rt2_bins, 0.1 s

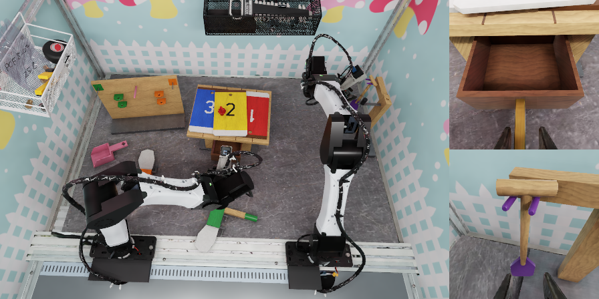R 518 -444 169, 23 -90 -37, -97 -24 0, 29. L 256 -8 87, 82 -7 -57, -9 -100 0, 25. Camera -139 -19 922, 48 2 -87, 4 -100 0

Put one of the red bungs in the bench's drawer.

0 128 128 128 128 128 128 179 126 128 129 128 128 128 186
